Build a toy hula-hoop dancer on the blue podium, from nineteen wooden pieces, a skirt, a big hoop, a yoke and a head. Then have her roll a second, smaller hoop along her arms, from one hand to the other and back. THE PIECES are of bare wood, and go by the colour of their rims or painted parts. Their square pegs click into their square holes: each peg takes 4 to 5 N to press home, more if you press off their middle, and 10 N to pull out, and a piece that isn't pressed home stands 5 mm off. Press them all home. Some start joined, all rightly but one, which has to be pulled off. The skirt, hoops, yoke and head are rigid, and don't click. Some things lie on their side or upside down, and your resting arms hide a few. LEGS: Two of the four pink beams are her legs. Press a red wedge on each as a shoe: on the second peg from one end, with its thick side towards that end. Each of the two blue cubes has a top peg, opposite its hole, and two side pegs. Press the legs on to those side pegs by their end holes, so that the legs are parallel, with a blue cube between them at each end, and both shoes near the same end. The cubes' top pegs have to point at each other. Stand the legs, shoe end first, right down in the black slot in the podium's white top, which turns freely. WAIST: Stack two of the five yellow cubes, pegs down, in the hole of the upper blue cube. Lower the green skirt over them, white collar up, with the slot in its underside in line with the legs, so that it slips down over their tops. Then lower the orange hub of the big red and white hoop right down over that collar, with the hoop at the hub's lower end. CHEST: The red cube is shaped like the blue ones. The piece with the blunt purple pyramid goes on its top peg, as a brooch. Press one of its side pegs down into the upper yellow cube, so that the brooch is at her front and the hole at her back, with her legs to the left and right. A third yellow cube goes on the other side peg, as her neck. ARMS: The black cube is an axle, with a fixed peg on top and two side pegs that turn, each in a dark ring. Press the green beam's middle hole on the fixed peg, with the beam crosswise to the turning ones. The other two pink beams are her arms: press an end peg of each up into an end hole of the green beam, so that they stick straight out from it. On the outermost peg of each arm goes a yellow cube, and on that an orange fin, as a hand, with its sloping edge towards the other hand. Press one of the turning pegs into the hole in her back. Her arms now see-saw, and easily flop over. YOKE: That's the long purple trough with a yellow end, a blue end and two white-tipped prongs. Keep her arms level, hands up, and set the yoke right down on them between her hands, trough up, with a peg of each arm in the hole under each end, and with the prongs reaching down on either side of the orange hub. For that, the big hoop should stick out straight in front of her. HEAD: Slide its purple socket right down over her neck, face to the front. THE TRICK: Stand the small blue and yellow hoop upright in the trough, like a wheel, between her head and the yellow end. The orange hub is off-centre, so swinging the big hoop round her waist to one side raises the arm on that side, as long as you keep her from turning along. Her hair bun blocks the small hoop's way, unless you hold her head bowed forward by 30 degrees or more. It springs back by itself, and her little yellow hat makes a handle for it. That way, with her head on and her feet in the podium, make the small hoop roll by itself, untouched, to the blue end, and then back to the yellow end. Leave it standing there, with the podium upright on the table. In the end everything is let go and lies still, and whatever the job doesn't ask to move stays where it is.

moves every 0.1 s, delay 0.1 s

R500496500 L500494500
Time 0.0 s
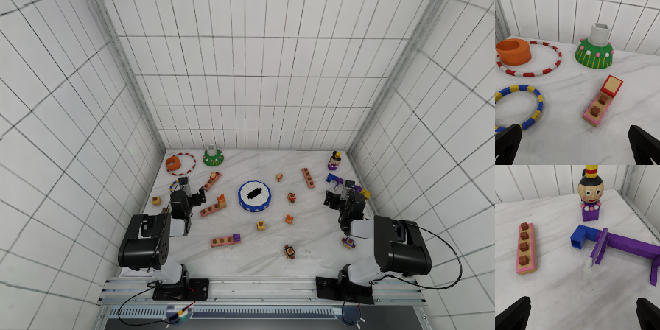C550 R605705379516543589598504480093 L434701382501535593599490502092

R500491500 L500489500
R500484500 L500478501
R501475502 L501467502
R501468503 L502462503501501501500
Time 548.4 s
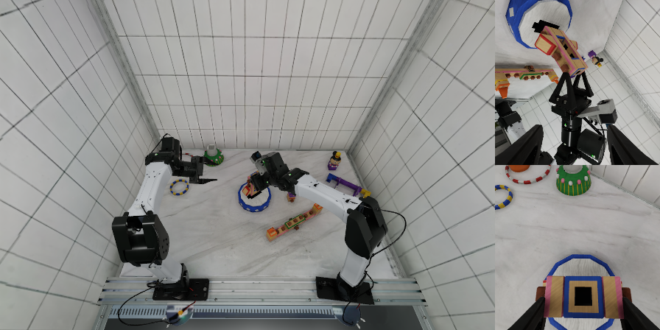C550 R507678385459569559581499558063 L465656374582550528506443582055

R501512498
R501512498
R502512498
R502511498
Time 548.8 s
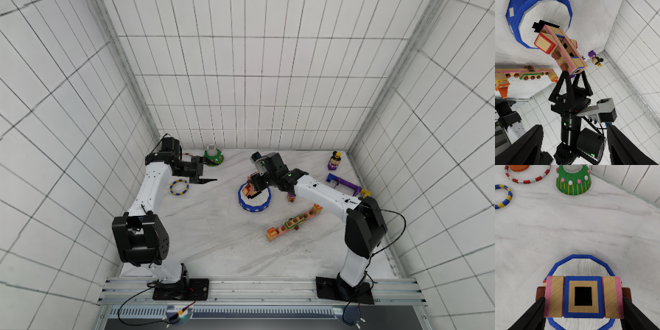C550 R507679385459569559581499558063 L465656374582550528506443582055

R502511498
R502510498
R502510498
R502510498
R502510498
R502509498
R502509498
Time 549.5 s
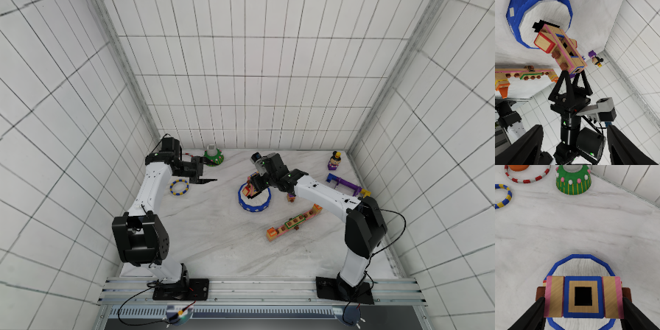C550 R507680385459569559581499558063 L465656374582550528506443582055

R502508498
R501506499
R501506499
R501506499
R501506499
R501506499
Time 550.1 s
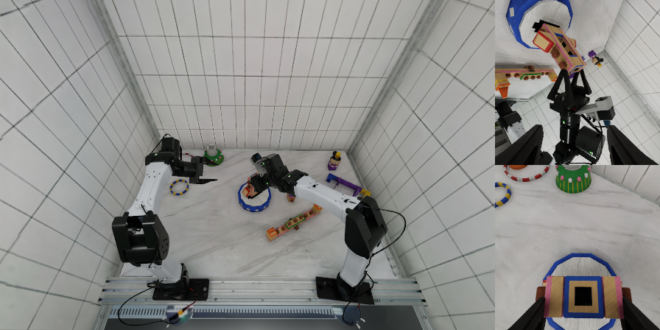C550 R507681385459569559581499558063 L465656374582550528506443582055

R501505499
R501503499
hold
hold
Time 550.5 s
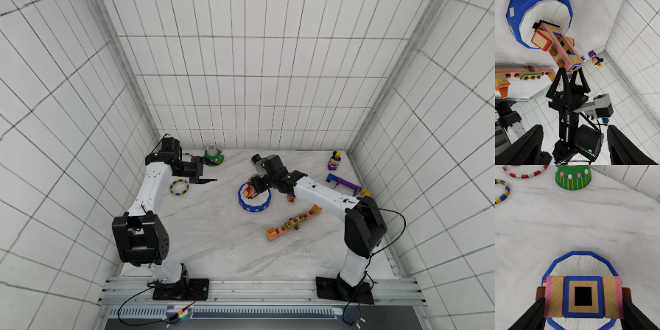C550 R507682384459570559581499558063 L465656374582550528506443582055

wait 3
R500499500
R500500500
hold
R500501501500501501490
hold
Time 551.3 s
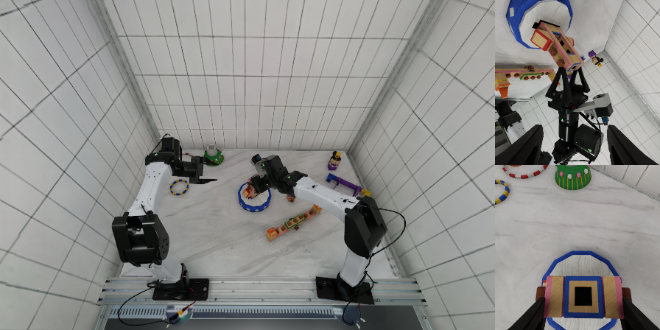C550 R507683384459570559582499558063 L465656374582550528506443582055

R499502501
R499503501
R499506500
R499509499500499499490
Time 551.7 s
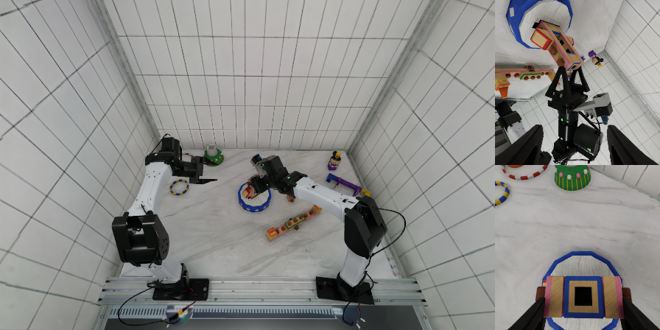C550 R507683384459569559582500557063 L465656374582550528506443582055

R499512499
R499514499
R499515499
R499516500
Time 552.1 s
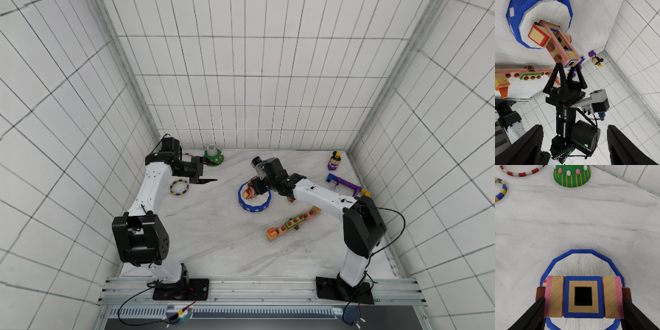C550 R507686384459569559582500557063 L465656374582550528506443582055

R499515500
R499513500
R502519496497499497490
R505524492495499495490
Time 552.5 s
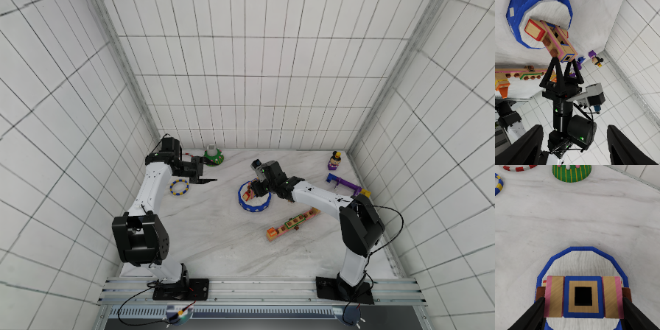C550 R507690384459570559582500557063 L465656374582550528506443582055

R507527490493499493490
R504512495497499496490
R500498500500499499490
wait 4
R499500499500503499490
R498500498500507499490
R497501498499513499490
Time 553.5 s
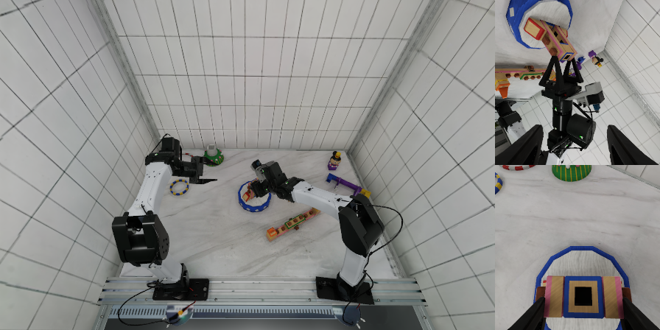C550 R507691384459569559582500557063 L465656374582550528506443582055

R498500499499519499490
R498500499499524499490
R499501499499527500490
R500501499499528501490
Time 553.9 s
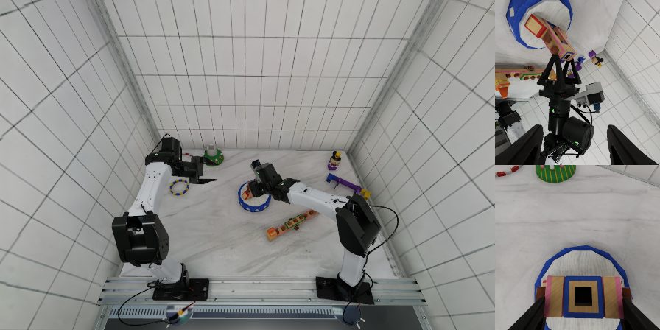C550 R507691384470570565590499543063 L465656374582550528506443582055

R500501498500529501490
R500500498500527501490
R501500498501525501490
R501500498501520501490
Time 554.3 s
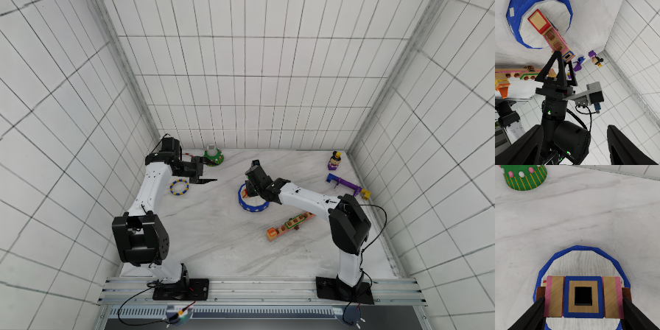C550 R506691384488571570598499519063 L465656374582550528506443582055

R501500498501516501490
R501500498501511501490
R500500498501507500490
R500500498501504500490
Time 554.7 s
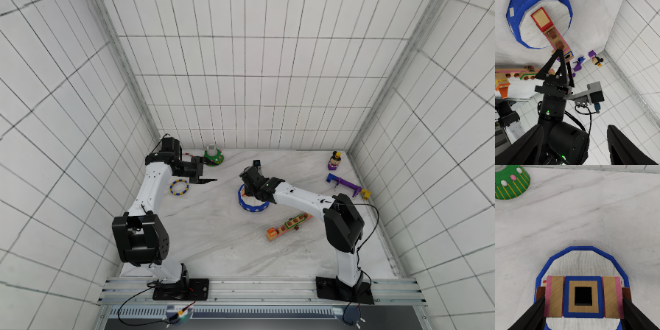C550 R507691383496570571600500506063 L465656374582550528506443582055

R499500498501503499490
R499500498
R499500498
R499500498
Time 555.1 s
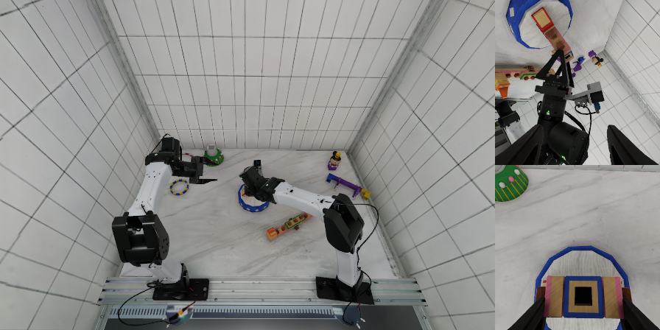C550 R507691383497570571600501504063 L465656374582550528506443582055

R499500498
R499500498
R499500498
R499500498
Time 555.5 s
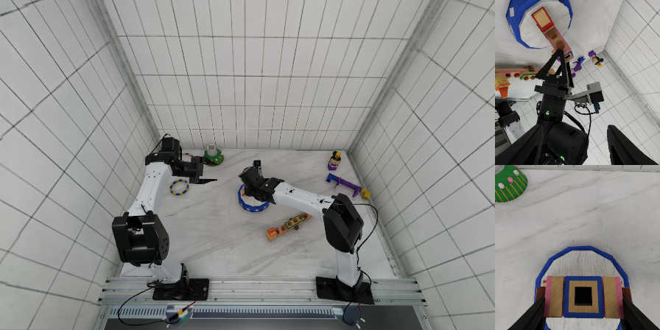C550 R507691383497570571600500503063 L465656374582550528506443582055

hold
hold
hold
hold
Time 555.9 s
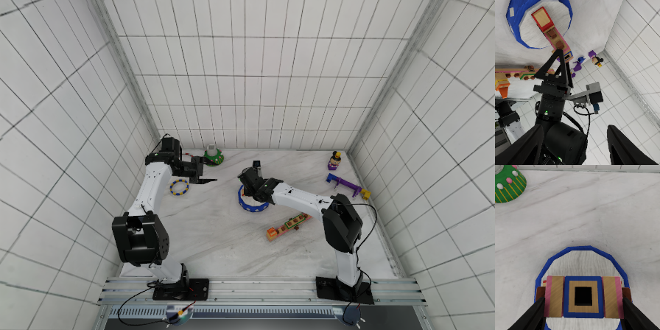C550 R506691383499570572600500502063 L465656374582550528506443582055

hold
R501500500500500500530 L496503498503501503500
R501500500500500500530 L493507497506502506500
R502497501500500500526 L488512493510503512500
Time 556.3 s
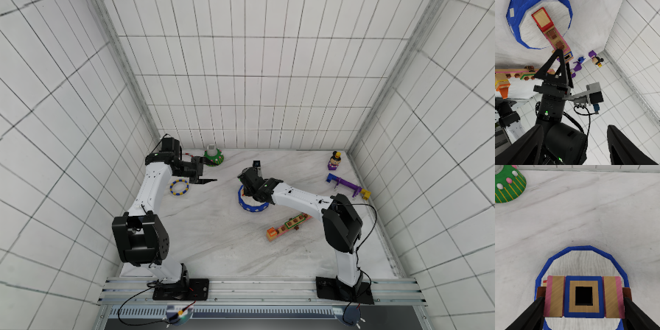C550 R506691383499570572600500502078 L465656374582550528507442581055

R503493502 L483515491513505516500
R503489502 L480517489515506520500
R504487502 L477519488516508522500
R506486501 L476522486515510524500
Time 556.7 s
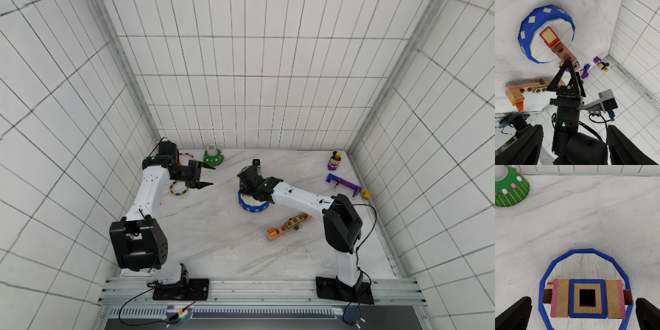C550 R505688384498569572600501502091 L461659371577556531518434573055

R507487500 L476523486514511525500
R508491499498500498500 L476524486513512525500
R508493499498500497500 L475524485513513525500
R508496499498500498500 L474523484512514525500
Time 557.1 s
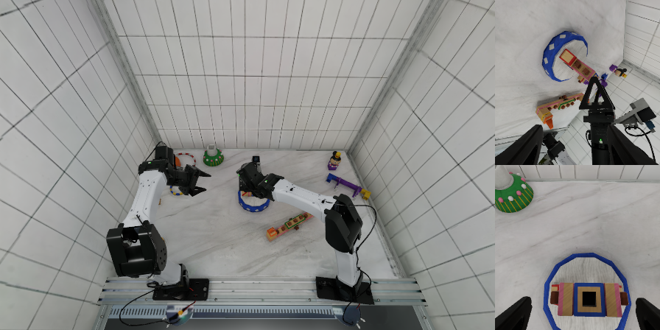C550 R505684384498569573600501502091 L455665367568566533538430561055

R507498499 L474523484511515526500
R507500499 L474522484510516526500
R507500500 L474523483509517526500
R507500500 L473522483508518525500
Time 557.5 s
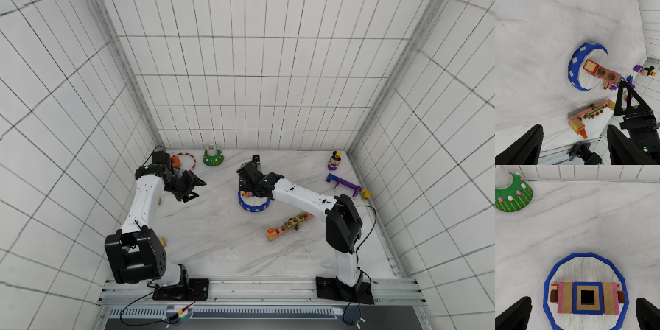C550 R505683384498569572600500502091 L449671362557575533560435546055

R506500500 L474522482507519525500
R506500500 L474521482506519525500
R506499500 L474521481505520525500
R506500500 L473520481504521524500
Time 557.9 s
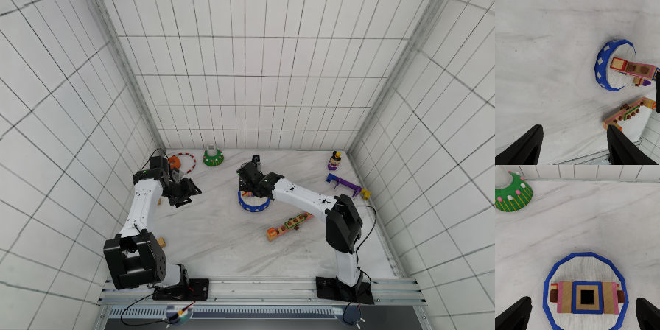C550 R505683384498569572600500502091 L443677357546584530579446529055

R506499500 L473520481503521524500
R506499500 L473520481501522523500
R506499500 L474520480500523523500
R506499500 L473519481499523522500
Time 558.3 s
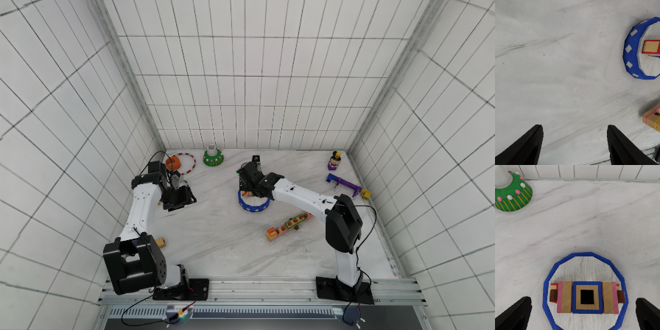C550 R505683384498569572600500502091 L437683352534590526592462510055

R506499500 L473518480499523522500
R505499500 L473517480498524521500
R504499500 L474517479497524521500
R503498500 L474516480496525520500
